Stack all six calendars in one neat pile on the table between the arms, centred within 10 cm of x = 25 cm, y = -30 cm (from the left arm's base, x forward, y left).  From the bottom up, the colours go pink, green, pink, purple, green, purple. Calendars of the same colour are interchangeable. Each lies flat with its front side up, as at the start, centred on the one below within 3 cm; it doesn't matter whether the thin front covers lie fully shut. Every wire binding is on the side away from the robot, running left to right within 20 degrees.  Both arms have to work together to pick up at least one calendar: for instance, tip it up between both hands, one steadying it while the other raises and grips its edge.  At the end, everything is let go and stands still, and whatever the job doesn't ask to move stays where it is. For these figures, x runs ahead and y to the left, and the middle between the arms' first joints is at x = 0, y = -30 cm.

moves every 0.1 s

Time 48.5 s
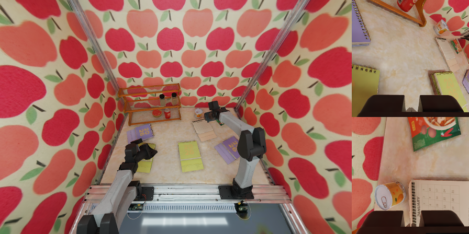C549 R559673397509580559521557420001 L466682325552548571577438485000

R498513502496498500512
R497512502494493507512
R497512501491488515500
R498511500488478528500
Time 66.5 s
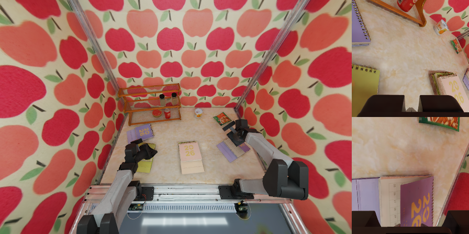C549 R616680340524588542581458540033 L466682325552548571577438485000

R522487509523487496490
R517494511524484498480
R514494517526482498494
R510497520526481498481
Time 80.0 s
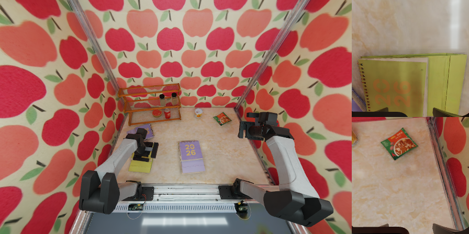C549 R609651337512580558599497484074 L436685321504600507487507401074

R491505495495500506500 L500503500
R494504496496500504500
R495502498498500503500
R495501498498500503500
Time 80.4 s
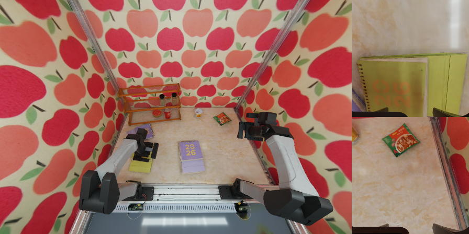C549 R609652336510582556599499484074 L436685321504600507486507401074

R496501498498500503500
R496501498
R496502499
R497502499
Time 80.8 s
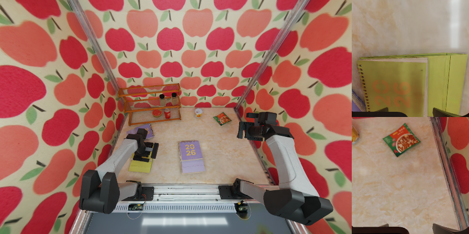C549 R608652336510582556599499484074 L436685321503600507486507401074

R497502499
R497502499
R497501499
R497501499
R497501499
R498501499
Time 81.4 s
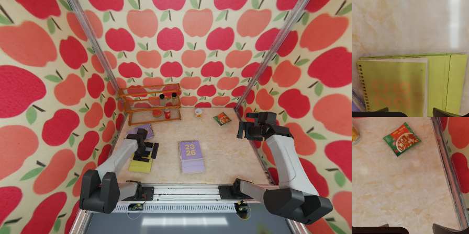C549 R608652336509583556599500484074 L436685321503600506486507401074

R498501499
R498501499
R498501499
R498501499
R498501499
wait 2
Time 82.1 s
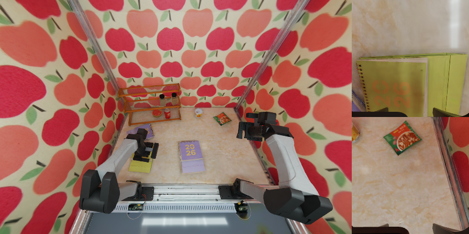C549 R608652336508583555599501484074 L436685321503600506486507401074

hold
L500510499499501498500
L501521498499502496500
L500527498499502496500
L501527501500501496500
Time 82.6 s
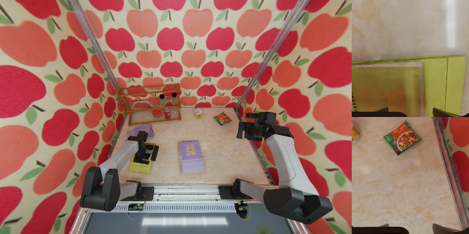C549 R608652336508583555599501484074 L436692318504600503483503401074

L501522506503500497500
L502519509504500497500
L502514509504499498500
L502514508503499498500
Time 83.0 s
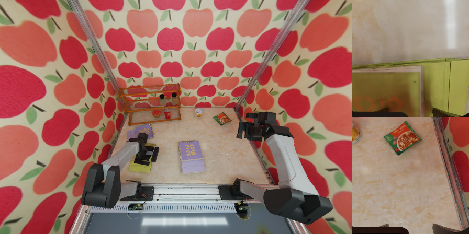C549 R608652336508583555599501484074 L436695318505600503483504402073

L502514509503499498487
L502514510503499498487
L502513507502499498484
L501513502501499498494
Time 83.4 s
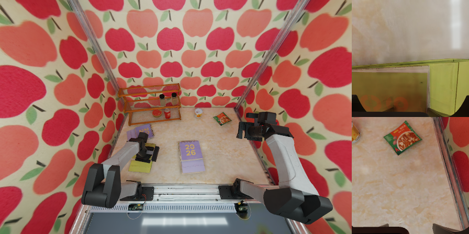C549 R608652336508583555599501484074 L436695321505600506483507402054

L501513504505499497490
L501513503507499497494
L502511505510499496493
L502508507511500496495
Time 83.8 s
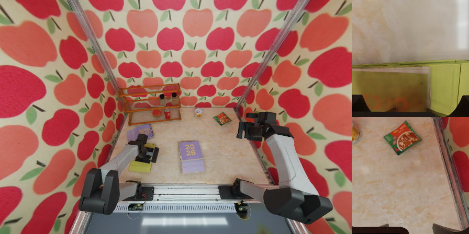C549 R608652336508583555599501484074 L436696321505599514483514403047

L502501509511500495500
L503494511510500495500
L504484514512500495500
L504474518515500495500
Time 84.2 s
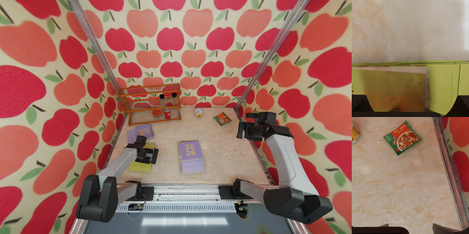C549 R608652336508583555599501484074 L436695321507598519483520404043

L505456522517501493500
L505443525517501492500
L506444530516502489495
L508451533515504487495
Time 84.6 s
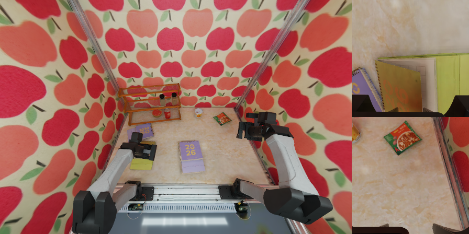C549 R608652336508583555599501484074 L437682328514593534485536408038

L509467528512506486484
L510477524510507485489
L510485522509508484480
L510488523510508484492
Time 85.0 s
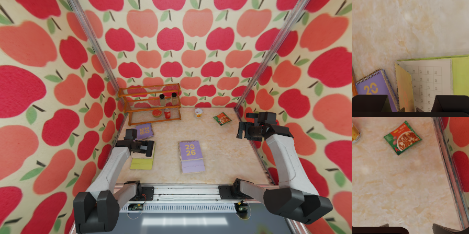C549 R608652336508583555599501484074 L438678333527588540487544411013

L511490523510508485482
L512494523510509486492
L511490517509508489493
L509488508506506492495
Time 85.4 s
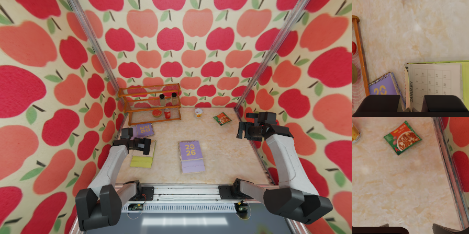C549 R608652336508583555599501484074 L438675339537581546488553416003

L508476499506504494500
L507464495507503495500
L507446492510501495500
L506432493513500496500
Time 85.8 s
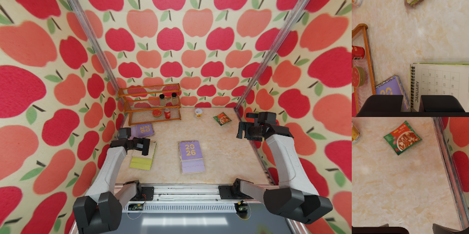C549 R608652336508583555599501484074 L440671338541578548488556418001

L506423492516498497500
L506421489517497496500
L508427480516496496500
L510433474515495496500
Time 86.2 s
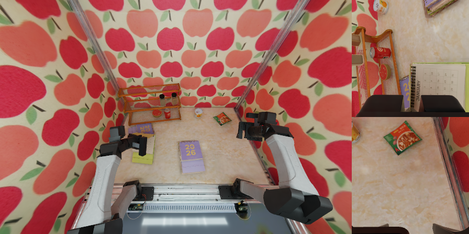C549 R608652336508583555599501484074 L441649336540569561490569428000

L513443469514495496500
L514449466513495497500
L513449467511493497500
L511447469509492498500
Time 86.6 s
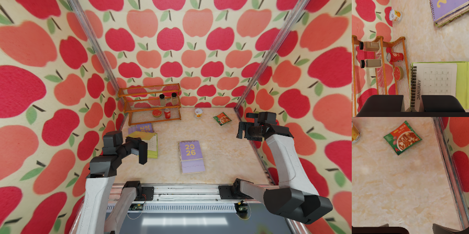C549 R608652336508583555599501484074 L448633325540560570492578438000

L510441476507491498500
L507438482506490498500
L512435492504489498500
L519437501501489498500
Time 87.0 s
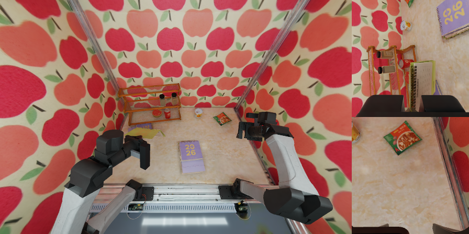C549 R608652336508583555599501484074 L455617319542555572492581442000

L540447503498489499500
L555456501496488499500
L574470487501487498500
L582479478505485497500
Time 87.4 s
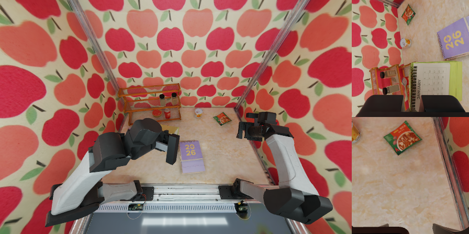C549 R608652336508583555599501484074 L482603318544561565486577438000

L585493458514485496500
L581495447522484492500
L567497440529485489500
L558496439533486486500
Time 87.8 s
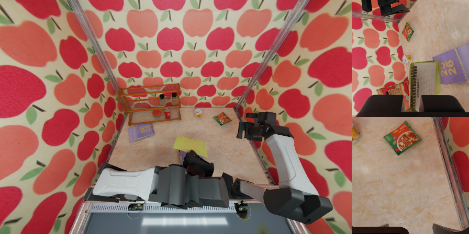C549 R608652336508583555599501484074 L520611294542552574479585452000

L539492453531488485500
L526486464528490484500
L508478485521491484500
L498473498515492486500
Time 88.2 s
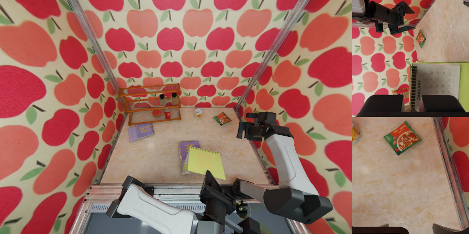C549 R608652336508583555599501484074 L533616279543534584484594470000

L492473506510493489500
L492476507508494491500
L493480507507495494500
L494484506506496496500
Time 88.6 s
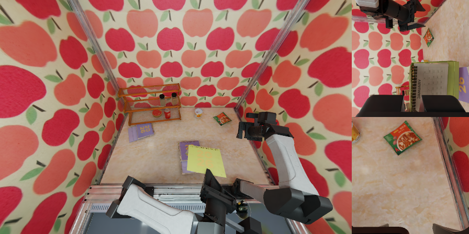C549 R608652336508583555599501484074 L532613279542527587492596474000

L495486506505497497500
L495485506505497497500
L495485506505497497500
L495485506505497497500
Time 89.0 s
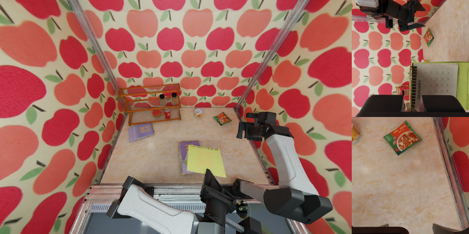C549 R608652336508583555599501484074 L532613279542526587493596474000

L495485506505497497500
L495485506505497497500
L495485506505497497500
L496487505504498498500
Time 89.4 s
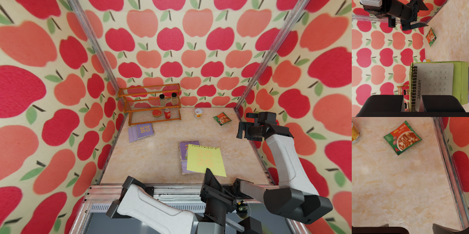C549 R608652336508583555599501484074 L531611280541524588494597476000

L496490503503498499500
L497494502
L498496502
L499499501
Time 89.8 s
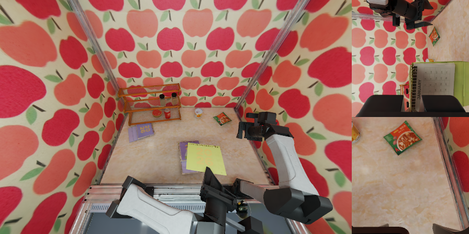C549 R608652336508583555599501484074 L531609280541522589496597478000

hold
hold
hold
hold
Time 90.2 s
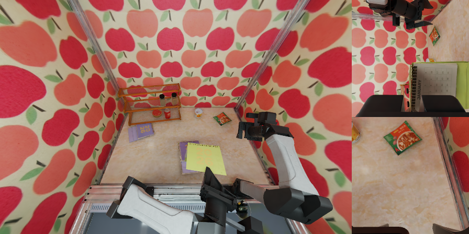C549 R608652336508583555599501484074 L531609280541522589495597478000

hold
hold
hold
hold
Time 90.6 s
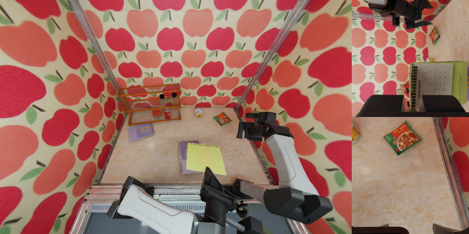C549 R608652336508583555599501484074 L531609280540522589495597478000

hold
hold
hold
hold
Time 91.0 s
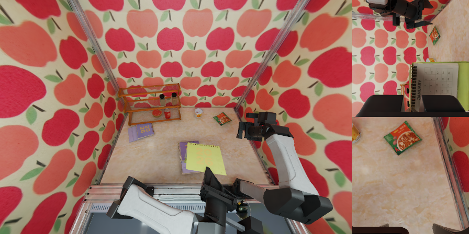C549 R608652336508583555599501484074 L531609280540522589495597478000

hold
hold
hold
hold
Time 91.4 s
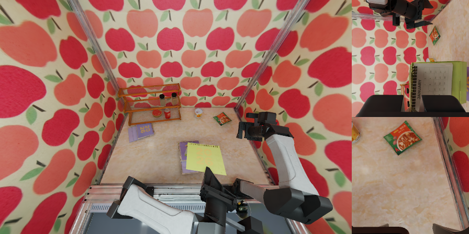C549 R608652336508583555599501484074 L531609280540522589495597478000

hold
hold
hold
hold
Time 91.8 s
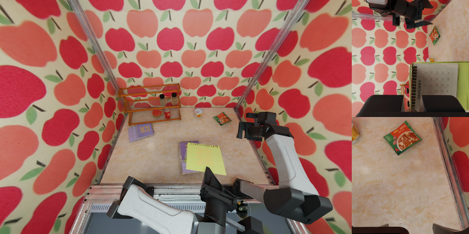C549 R608652336508583555599501484074 L531609280540522589495597478000

hold
hold
hold
hold
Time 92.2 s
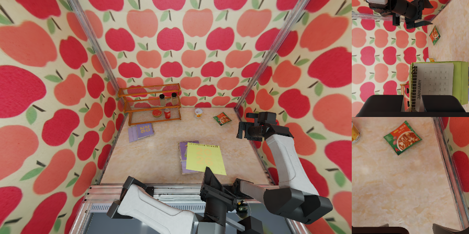C549 R608652336508583555599501484074 L531609280540522589495597478000

hold
hold
hold
hold
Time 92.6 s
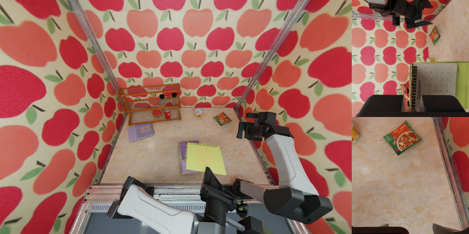C549 R608652336508583555599501484074 L531609280540522589495597478000

hold
hold
hold
hold
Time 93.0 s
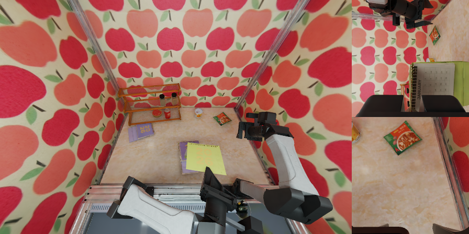C549 R608652336508583555599501484074 L531609280540522589495597478000

hold
hold
hold
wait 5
L499515497
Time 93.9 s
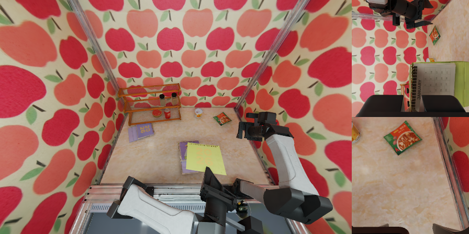C549 R607652336508583555599501484074 L531609280540522589495597478000

L499529494
L500535500496499500500
L499529508492498498500
L499515523486496495500
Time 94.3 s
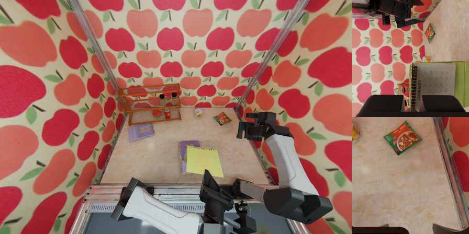C549 R607652336508583555599501484074 L532619281538524590492597478000

L498509538481494496500
L496504553478494497500
L495501560477495497500
L497506561478498496500
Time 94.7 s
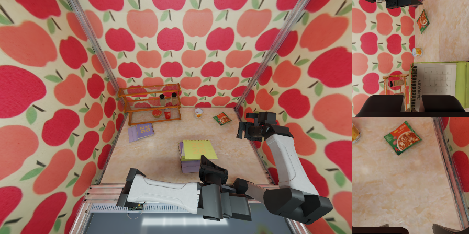C549 R607652336508583555599501484074 L530623300525539589498592461000

L500512559479500495500
L502528552482503495500
L505542546484505496500
L508554532488506497500
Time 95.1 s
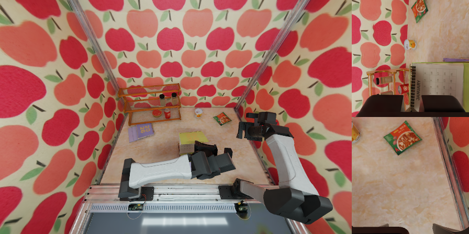C549 R607652336508583555599501484074 L526632321518550585504586448000

L512559521490508496500
L514558505492509495500
L516552496494510493500
L515538494496508491500
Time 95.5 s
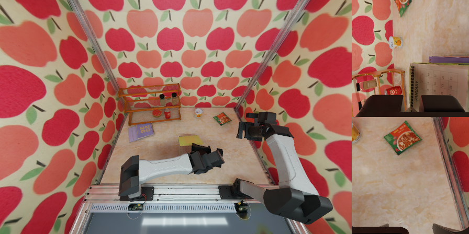C549 R607652336508583555599501484074 L526653325517556581498583444000

L514529494497507490500
L513520495497505490500
L512517495497505491500
L510513495497505492500
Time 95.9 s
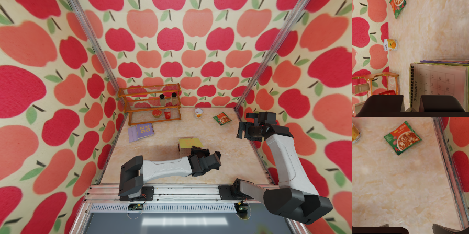C549 R607652336508583555599501484074 L527660325521555581501583444000

L509512495497505493500
L508509494497504495500
L507508494497504495500
L506506494497504496514
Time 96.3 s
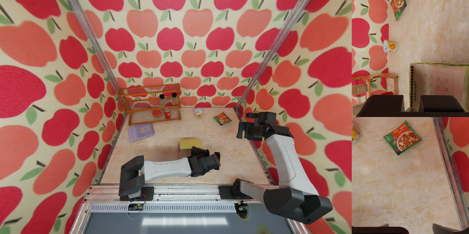C549 R607652336508583555599501484074 L528662325522554581503583444001

L505506493496504497514
L503501486496504497527
L500497480496504497512
L495488468496504498522
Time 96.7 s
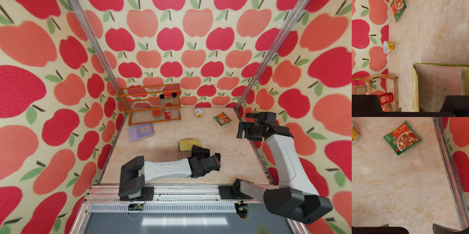C549 R607652336508583555599501484074 L528662324523554581502583444032

L489479459496504498512
L486475459496503497522
L486475463496501497512
L480491496492492494517
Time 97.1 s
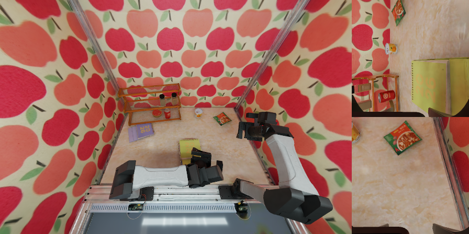C549 R607652336508583555599501484074 L526654313526553580502583444059

L473507526488484493507
L463519549484477490510
L460524556481474487500
L459527553479474483508
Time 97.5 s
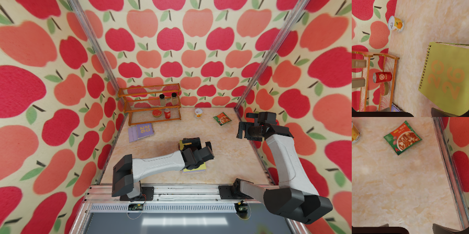C549 R607652336508583555599501484074 L512656331507559581525577442069

L458531551478473480506
L450536551478471477500
L443538551478468475500
L436537545480466472500
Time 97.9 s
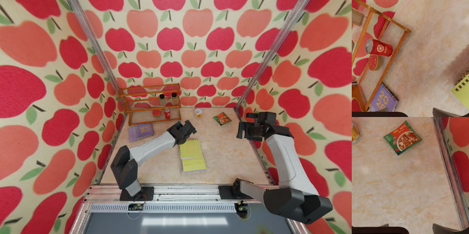C549 R607652336508583555599501484074 L489664352489570570561561449073

L435534541483465469500
L432530532486465467500
L432527528488465466500
L434524521491466466500
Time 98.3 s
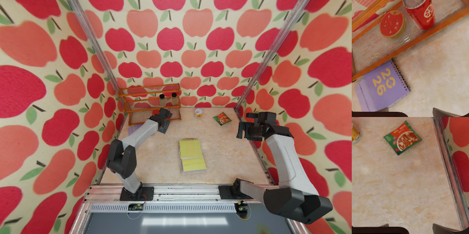C549 R607652336508583555599501484074 L459671366479580556591537480073

L437521516493467466500
L444519508496470468500
L449516504498472470500
L461518500499477473500
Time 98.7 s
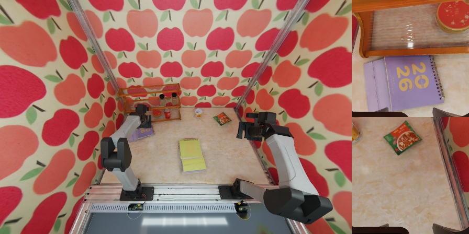C549 R607652336508583555599501484074 L434674370479585547598517514073

L469521500501480475500
L484525500501487479500
L495528501502491482500
L508528500501497486500
